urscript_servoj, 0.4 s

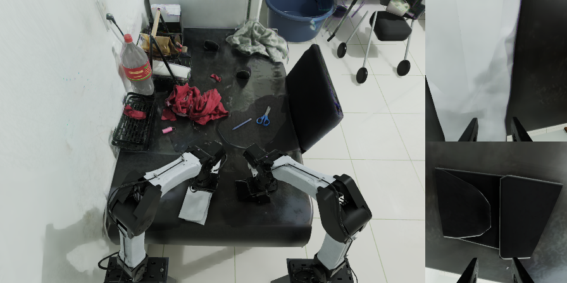R joints 34 106 71 -54 -3 21, 268 -118 52, -2 6 -100, 22 -97 -6, 36. L joints -38 110 79 -56 4 -26, 278 79 60, -1 -7 -100, -22 -97 7, 37. Camera -88 39 976, 54 2 -84, 1 -100 -1
servoj([0.5949, 1.8423, 1.2327, -0.9453, -0.0577, 0.3674]) # right
rq_move(157) # right
servoj([-0.6619, 1.9264, 1.3750, -0.9845, 0.0637, -0.4519]) # left
rq_move(155) # left

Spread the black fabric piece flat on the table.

servoj([0.5911, 1.8404, 1.2254, -0.9468, -0.0566, 0.3642]) # right
rq_move(159) # right
servoj([-0.6662, 1.9314, 1.3781, -0.9956, 0.0664, -0.4472]) # left
rq_move(157) # left
